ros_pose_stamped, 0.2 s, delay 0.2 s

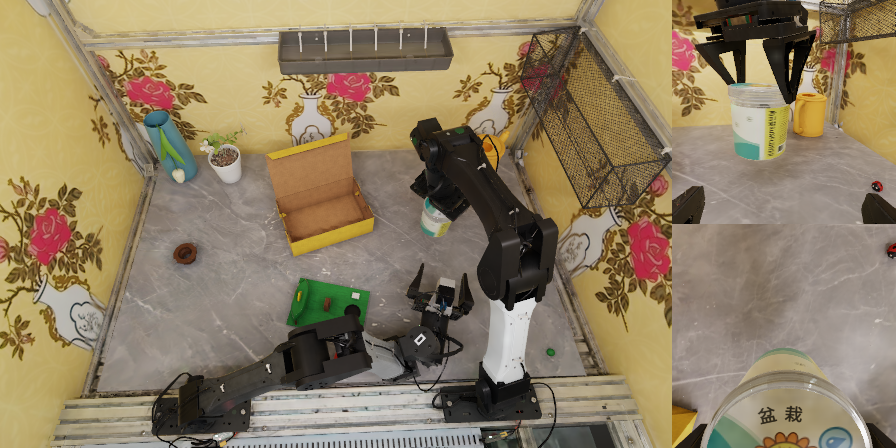R 409 -243 172, 15 -22 -97, -78 -63 2, 80. L 251 -227 130, 94 -30 18, -31 -95 1, 87. Camera -122 11 919, 55 0 -84, -3 -100 -2
right_pose: {position: {x: 0.4085, y: -0.2430, z: 0.1718}, orientation: {x: 0.896, y: -0.425, z: 0.114, w: 0.067}}
right_gripper: {position: 0.0798}
left_pose: {position: {x: 0.2508, y: -0.2269, z: 0.1304}, orientation: {x: 0.634, y: -0.096, z: 0.758, w: 0.121}}
left_gripper: {position: 0.0870}

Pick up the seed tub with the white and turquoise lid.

right_pose: {position: {x: 0.3588, y: -0.2581, z: 0.1886}, orientation: {x: 0.797, y: -0.584, z: 0.114, w: 0.100}}
right_gripper: {position: 0.0728}
left_pose: {position: {x: 0.2532, y: -0.2523, z: 0.1154}, orientation: {x: 0.626, y: -0.070, z: 0.774, w: 0.070}}
left_gripper: {position: 0.0879}
